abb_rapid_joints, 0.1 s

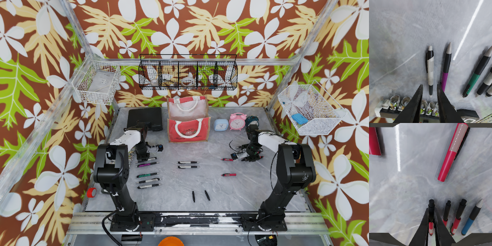R joints 0 106 66 -50 0 -102, 320 -303 24, -1 -1 -100, 98 21 -1, 9. L joints -2 106 69 -53 0 75, 324 293 36, -1 1 -100, -98 -21 1, 23. Camera -105 63 901, 62 0 -78, 0 -100 0
T_ROB_R: MoveAbsJ [0.4,105.7,66.1,-49.8,0.1,-101.6], vmax, fine, tool0;
T_ROB_R: g_MoveTo 8.9;
T_ROB_L: MoveAbsJ [-2.0,106.3,68.8,-52.7,-0.4,75.4], vmax, fine, tool0;
T_ROB_L: g_MoveTo 22.5;

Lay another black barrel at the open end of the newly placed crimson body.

T_ROB_R: MoveAbsJ [0.4,105.8,64.7,-48.3,0.1,-101.7], vmax, fine, tool0;
T_ROB_R: g_MoveTo 2.1;
T_ROB_L: MoveAbsJ [-2.0,107.0,68.3,-51.5,-0.4,75.2], vmax, fine, tool0;
T_ROB_L: g_MoveTo 23.4;
